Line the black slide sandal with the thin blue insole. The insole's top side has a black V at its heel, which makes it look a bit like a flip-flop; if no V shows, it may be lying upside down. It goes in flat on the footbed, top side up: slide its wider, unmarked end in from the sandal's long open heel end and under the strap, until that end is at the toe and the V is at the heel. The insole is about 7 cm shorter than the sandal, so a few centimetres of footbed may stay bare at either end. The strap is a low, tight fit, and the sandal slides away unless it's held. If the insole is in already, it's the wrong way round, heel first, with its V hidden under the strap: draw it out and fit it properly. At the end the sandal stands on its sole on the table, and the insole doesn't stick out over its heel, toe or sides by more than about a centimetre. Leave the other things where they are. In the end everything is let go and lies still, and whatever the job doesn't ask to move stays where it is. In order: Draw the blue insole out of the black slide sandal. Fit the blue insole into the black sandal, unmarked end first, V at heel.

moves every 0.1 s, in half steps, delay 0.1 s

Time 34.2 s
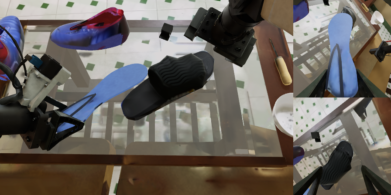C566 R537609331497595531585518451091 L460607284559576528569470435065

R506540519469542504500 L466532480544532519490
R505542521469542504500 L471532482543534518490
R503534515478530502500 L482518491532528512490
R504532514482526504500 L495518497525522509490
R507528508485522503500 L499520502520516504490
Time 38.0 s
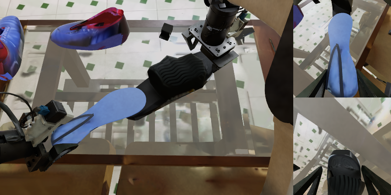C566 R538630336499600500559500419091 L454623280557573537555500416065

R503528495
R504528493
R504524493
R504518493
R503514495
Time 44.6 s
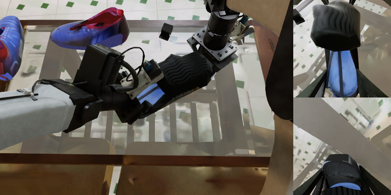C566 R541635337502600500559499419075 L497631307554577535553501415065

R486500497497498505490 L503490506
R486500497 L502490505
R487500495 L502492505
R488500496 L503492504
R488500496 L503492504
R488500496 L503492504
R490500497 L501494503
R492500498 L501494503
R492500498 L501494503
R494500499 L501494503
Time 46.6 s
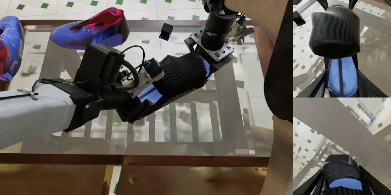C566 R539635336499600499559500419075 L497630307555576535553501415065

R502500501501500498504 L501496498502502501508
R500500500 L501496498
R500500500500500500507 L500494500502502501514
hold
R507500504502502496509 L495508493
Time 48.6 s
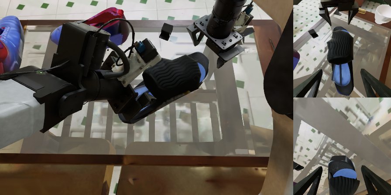C566 R541626338497600496558498419091 L496611307559571539553502415091

R513438518505496498500 L470494475490502515500
R511456517505496498500 L474510477488502514500
R509478509 L475536478488500514500
R508490506 L477550479485500515500
R507494504 L477558479485500515500
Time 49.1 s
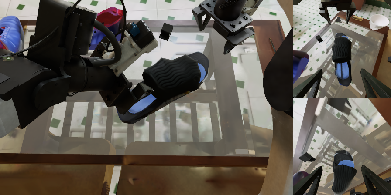C566 R542615341497600498558500419091 L494601306560569540553503415091

R507496504 L477558479485500515500
R507494504 L477558479485500515500
R507494504 L477558479485500515500
R505494503 L481554481486500513500
R504498502 L484550483487500511500
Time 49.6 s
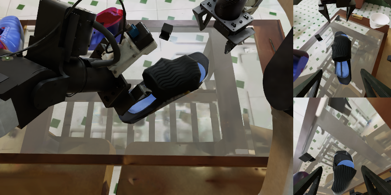C566 R543615341497600498559500419091 L494602306559571539552503415091

L487544486490500511500
L490532493494498508500
L495516497
L498506499
hold
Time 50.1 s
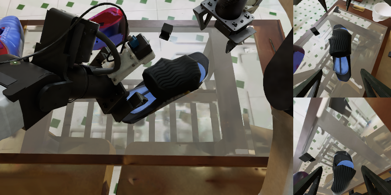C566 R543615341498600499560500420091 L492607304555575536552502415091

hold
hold
hold
hold
hold
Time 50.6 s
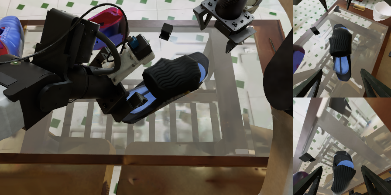C566 R543615341498600499560500420091 L491607304555575536553502415091

hold
hold
hold
hold
hold
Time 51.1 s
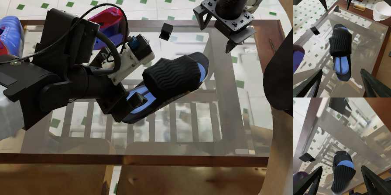C566 R543615341498600499560500420091 L491608304555575536553502415091

hold
hold
hold
hold
hold
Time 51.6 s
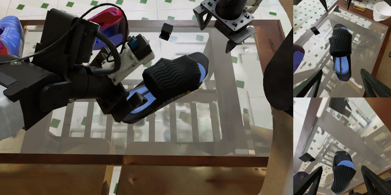C566 R543615341498600499560500420091 L491608304555575536553502415091

done
